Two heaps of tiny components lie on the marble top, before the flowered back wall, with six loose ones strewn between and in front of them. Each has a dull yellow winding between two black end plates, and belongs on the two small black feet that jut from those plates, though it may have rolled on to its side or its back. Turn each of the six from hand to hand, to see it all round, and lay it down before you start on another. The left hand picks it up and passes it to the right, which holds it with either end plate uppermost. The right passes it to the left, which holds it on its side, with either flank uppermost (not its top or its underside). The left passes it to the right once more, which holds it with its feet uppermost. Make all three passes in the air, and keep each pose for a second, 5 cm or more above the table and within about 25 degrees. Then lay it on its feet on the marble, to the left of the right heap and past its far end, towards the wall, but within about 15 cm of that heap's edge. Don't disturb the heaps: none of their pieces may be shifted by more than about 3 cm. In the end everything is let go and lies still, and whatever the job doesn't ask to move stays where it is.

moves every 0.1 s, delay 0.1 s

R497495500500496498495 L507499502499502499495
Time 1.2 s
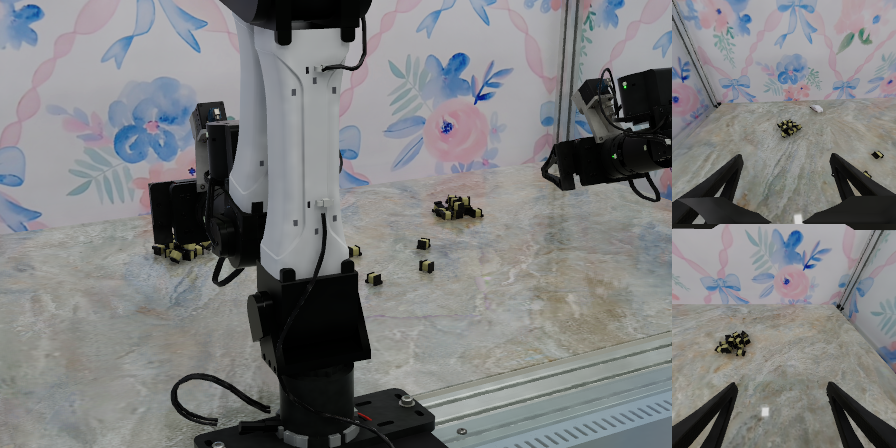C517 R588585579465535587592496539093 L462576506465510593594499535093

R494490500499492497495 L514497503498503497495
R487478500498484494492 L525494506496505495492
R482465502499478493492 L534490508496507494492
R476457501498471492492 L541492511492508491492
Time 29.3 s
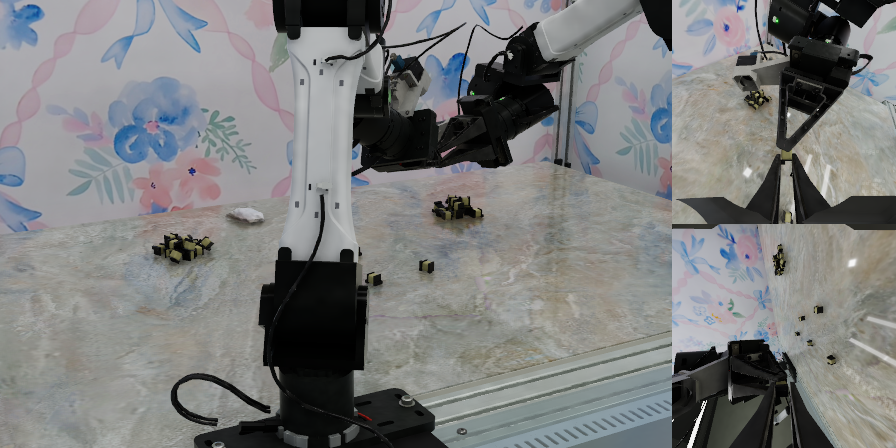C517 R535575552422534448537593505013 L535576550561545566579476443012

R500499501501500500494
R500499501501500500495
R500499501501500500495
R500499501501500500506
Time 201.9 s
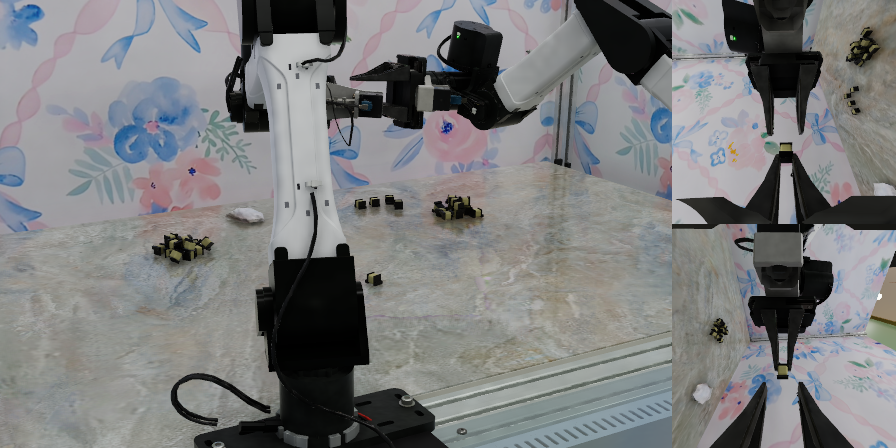C517 R507557568410492457506400506032 L501555567548509587492599494012

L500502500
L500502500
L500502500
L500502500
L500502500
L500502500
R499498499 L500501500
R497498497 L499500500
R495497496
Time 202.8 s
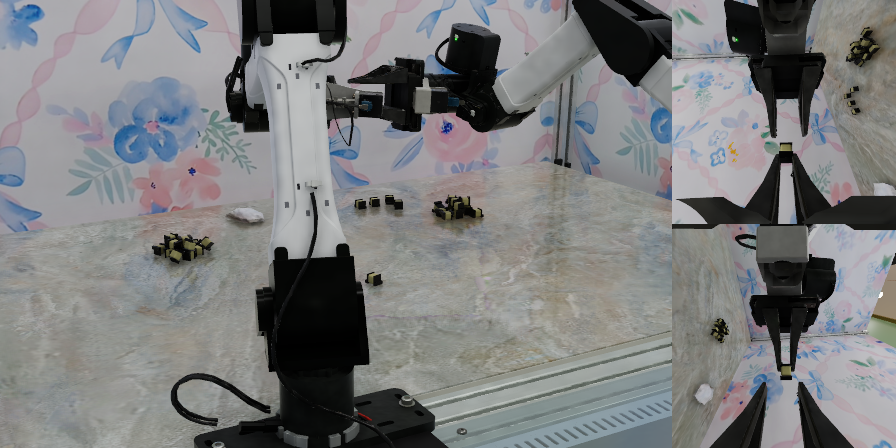C517 R506557568410492457506400506032 L501555567548509587492599494013

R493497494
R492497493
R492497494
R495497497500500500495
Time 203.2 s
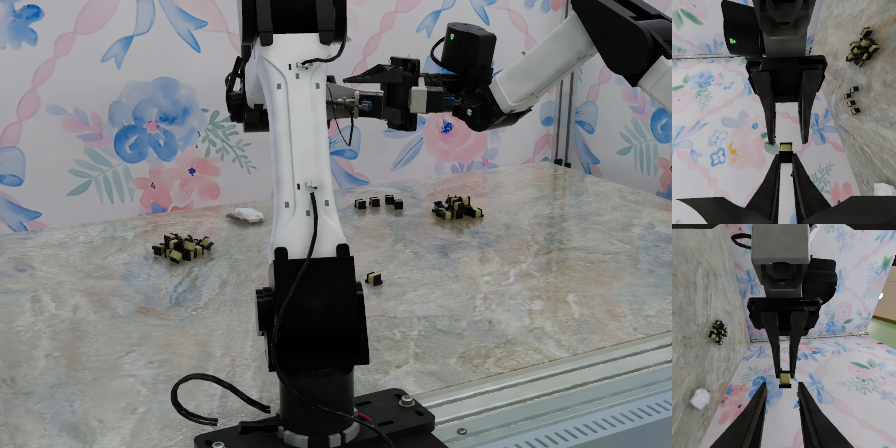C517 R504556566410492457505400507032 L501555567548510587492599494013

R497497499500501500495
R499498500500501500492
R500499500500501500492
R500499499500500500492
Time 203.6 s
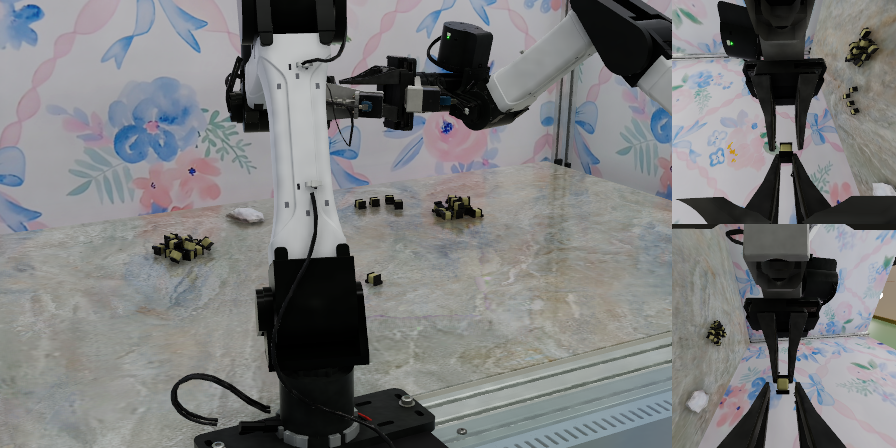C517 R503556566410492457506400506022 L501555567548510587492599493013

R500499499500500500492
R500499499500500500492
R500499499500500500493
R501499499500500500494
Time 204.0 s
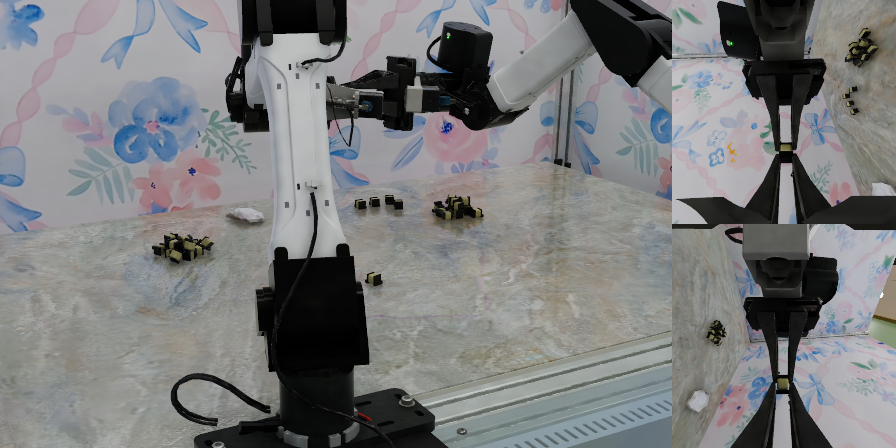C517 R503556566410492457505400507013 L501555567548510587492599493013

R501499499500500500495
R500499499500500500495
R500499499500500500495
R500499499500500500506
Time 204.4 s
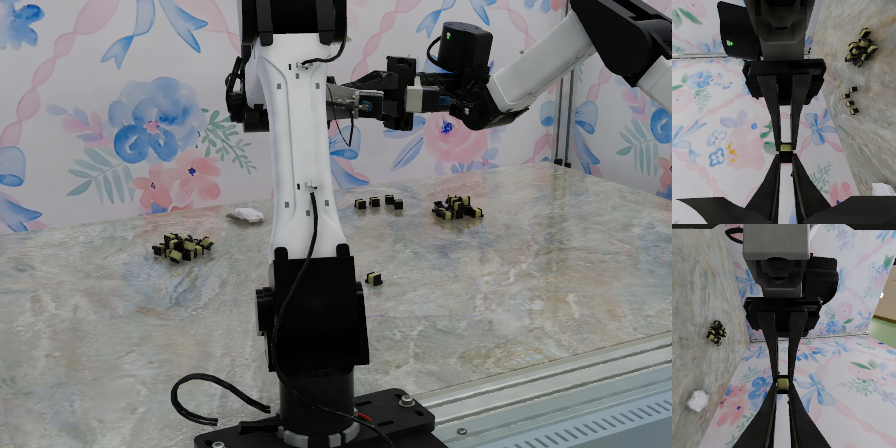C517 R503556566410492457506400506012 L501555567548510587492599493013

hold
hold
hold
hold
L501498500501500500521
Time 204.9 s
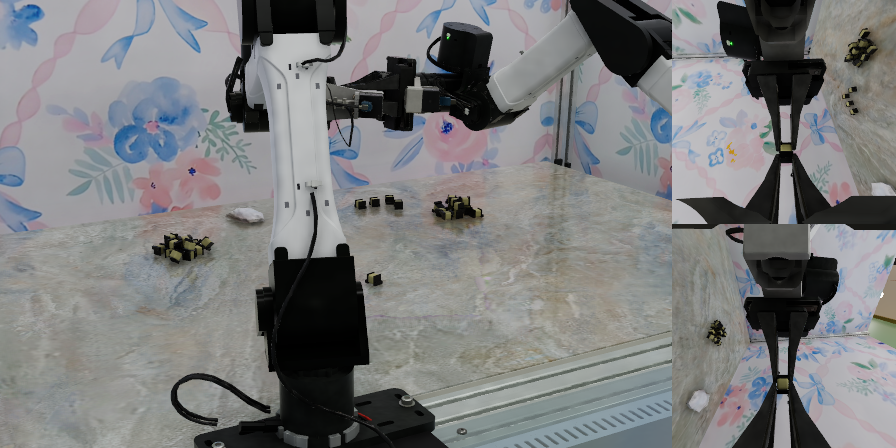C517 R503556566410492457505400507012 L501555567548510587492599493012

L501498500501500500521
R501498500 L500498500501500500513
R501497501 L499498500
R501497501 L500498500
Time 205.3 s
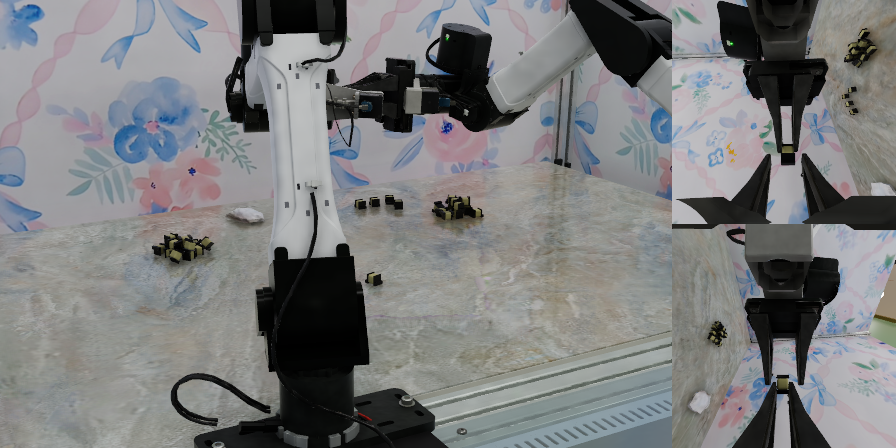C517 R503557566410492457505400507012 L501555567548510587492599493032

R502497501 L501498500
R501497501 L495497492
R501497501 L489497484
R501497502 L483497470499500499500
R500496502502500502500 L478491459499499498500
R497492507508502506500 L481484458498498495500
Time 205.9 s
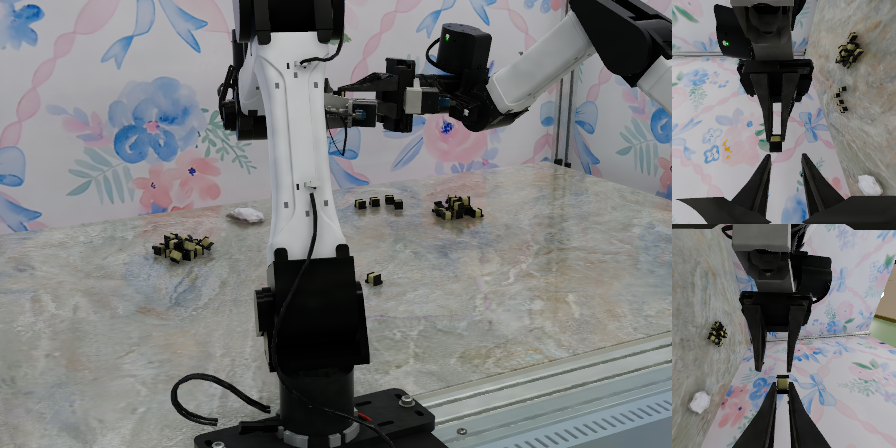C517 R503557566410492457505400507012 L497559560548513587493599489032

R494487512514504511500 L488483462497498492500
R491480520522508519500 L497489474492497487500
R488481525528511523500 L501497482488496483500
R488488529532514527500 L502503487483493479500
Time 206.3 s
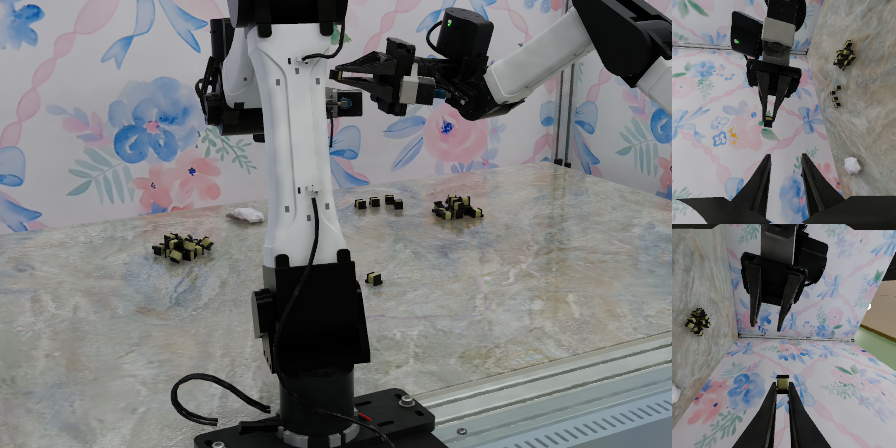C517 R501546569410486459521403487012 L494553551546512588502599486032

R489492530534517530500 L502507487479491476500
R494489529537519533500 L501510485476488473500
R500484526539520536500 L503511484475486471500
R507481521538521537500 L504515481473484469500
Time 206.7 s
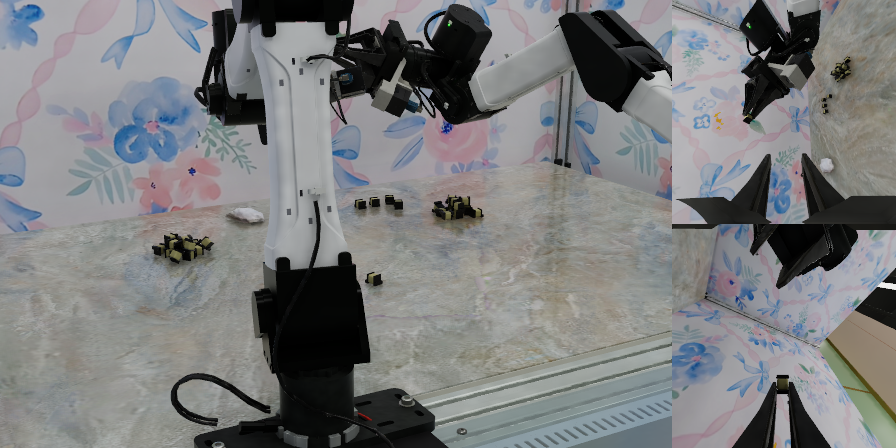C517 R498539576411472464544425451012 L494554548542518589526592469032

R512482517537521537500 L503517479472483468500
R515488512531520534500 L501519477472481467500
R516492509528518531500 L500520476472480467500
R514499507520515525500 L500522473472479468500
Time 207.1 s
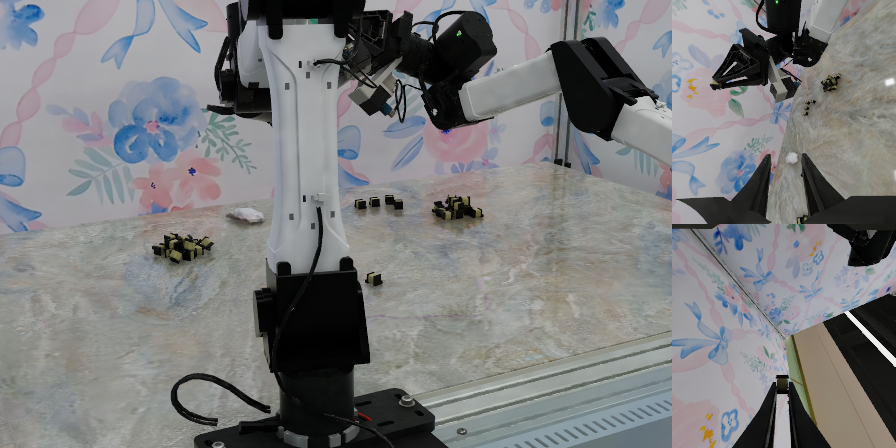C517 R501530578418455465552465422012 L495557542535528589556570456032

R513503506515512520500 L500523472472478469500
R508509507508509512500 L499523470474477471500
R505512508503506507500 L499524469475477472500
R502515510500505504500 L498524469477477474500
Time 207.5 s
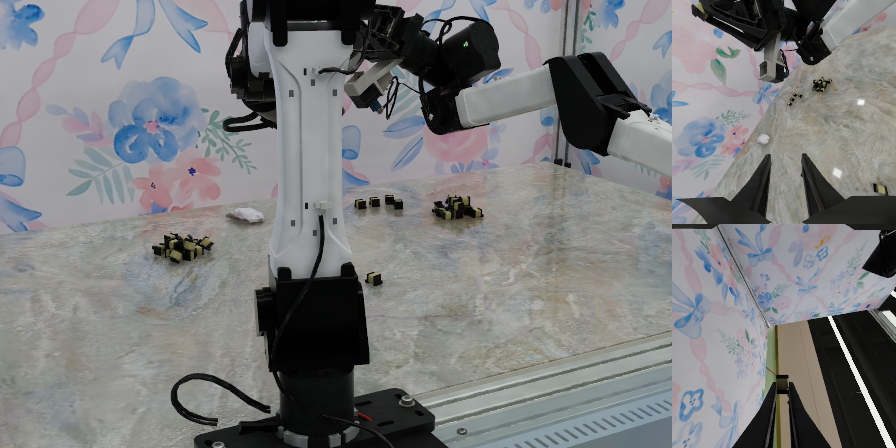C517 R504526577423448464550485415012 L496561535527539588581540457032

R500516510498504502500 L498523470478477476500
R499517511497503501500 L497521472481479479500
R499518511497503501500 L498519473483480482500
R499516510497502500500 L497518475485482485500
